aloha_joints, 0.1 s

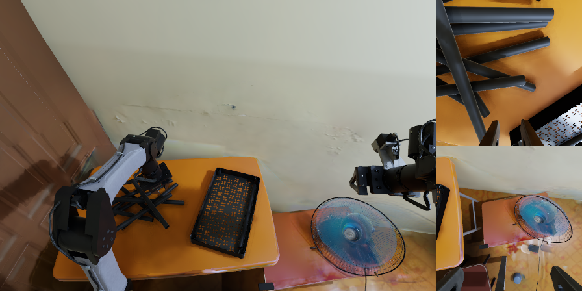R joints -12 77 100 -83 -5 -11, 283 -353 310, 49 -1 -87, 0 -100 1, 92. L joints -6 102 86 -69 5 -43, 345 263 121, 7 -8 -99, 60 -79 10, 23. Camera -85 34 819, 68 4 -73, 6 -100 0
[-0.107, 1.773, 1.508, -1.208, 0.080, -0.758, 0.25, -0.218, 1.345, 1.743, -1.452, -0.088, -0.194, 1.00]

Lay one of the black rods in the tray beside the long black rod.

[-0.048, 1.781, 1.493, -1.265, 0.046, -0.765, 0.24, -0.218, 1.345, 1.743, -1.452, -0.088, -0.194, 1.00]
